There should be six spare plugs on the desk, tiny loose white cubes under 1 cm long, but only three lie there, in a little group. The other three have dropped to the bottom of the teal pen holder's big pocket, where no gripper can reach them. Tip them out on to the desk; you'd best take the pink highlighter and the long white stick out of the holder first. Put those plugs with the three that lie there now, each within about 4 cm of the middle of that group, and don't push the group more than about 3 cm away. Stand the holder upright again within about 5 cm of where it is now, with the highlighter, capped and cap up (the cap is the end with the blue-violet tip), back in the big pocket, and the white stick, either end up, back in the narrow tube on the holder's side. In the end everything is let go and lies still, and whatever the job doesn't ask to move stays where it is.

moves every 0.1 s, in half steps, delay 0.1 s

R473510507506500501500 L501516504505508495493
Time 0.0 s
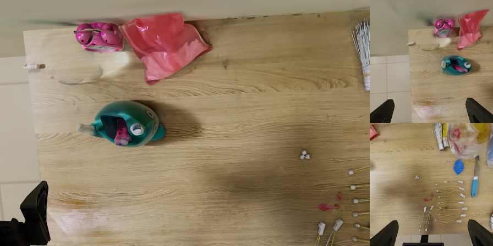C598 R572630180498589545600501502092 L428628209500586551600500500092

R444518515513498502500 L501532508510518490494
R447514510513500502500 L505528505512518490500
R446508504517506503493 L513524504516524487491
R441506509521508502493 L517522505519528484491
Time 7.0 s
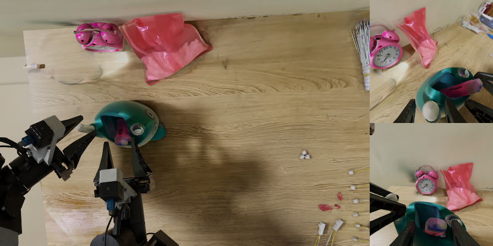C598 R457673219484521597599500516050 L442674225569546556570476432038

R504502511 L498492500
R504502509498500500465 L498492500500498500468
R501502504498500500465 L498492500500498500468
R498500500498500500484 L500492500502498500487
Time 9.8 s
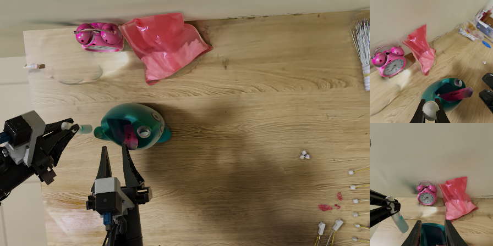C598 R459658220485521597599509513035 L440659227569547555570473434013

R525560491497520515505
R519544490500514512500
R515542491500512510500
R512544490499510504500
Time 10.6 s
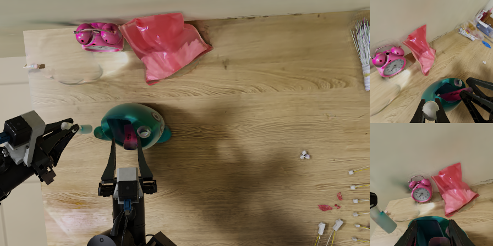C598 R461668221493520598598520503042 L440659227569547555570474434013

R506534491
R508528490
R508522488
R508518488
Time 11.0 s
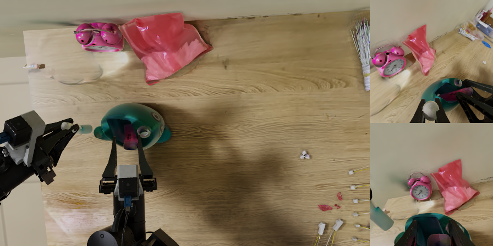C598 R461671221493520598598520503042 L440659227569547555570474434013

R508518488
R508518488
R508518488
R506518489
R504512491
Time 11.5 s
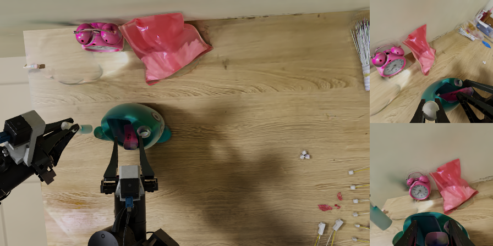C598 R462672220494520598598520502042 L440660227569547555570473434013

R501506496
hold
hold
hold
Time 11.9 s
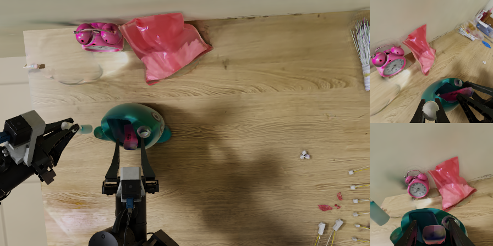C598 R462673220495521598598519501042 L440660227569547555570473434013

R500500500500500500472
R500500500500500500472
R500500500500500500487
R500500500500500500489
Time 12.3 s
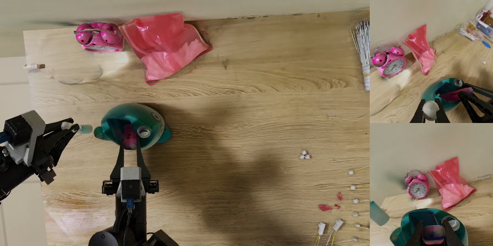C598 R462673220495520598598519501026 L440660227569547555570473434013

R500500500500500500489
R500500500500500500489
R500476500
R500452498
R500424498
R500398498
R498374498505498507490
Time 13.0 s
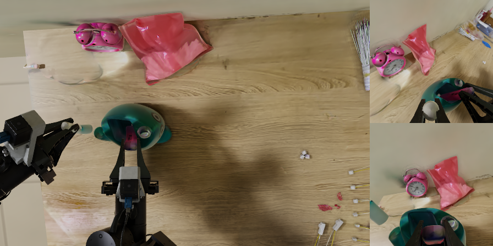C598 R463673219496524597599515500026 L440660227569547555570473434013

R496350501510498512490
R494356501513498516490
R494352501514498518490
R498356498511500514490
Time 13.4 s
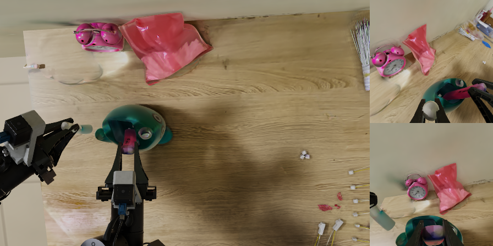C598 R463664219496525597599514500026 L440660227569547555570473434013

R498376498509500513490
R498388498511500514490
R502404498511500514490
R504416499510500512490
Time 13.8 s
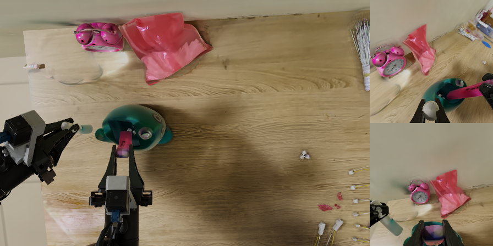C598 R462658219496525597599514500026 L440660227569547555570473434013

R504418497510500512490
R504418497510500512490
R504424499509500513490
R502444500506500509490
